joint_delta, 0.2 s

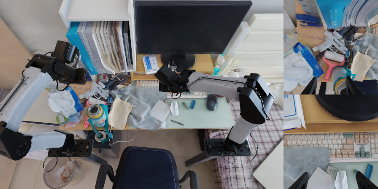R joints 52 103 72 -39 29 49, 309 -121 158, 56 -5 -83, -4 -100 3, 80. L joints -17 73 71 -66 -5 -14, 274 319 266, 40 -2 -92, -4 -100 0, 48. Camera -153 28 895, 48 1 -88, 0 -100 -1

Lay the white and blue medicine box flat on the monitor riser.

R503458419537530546493 L446531458550473428498
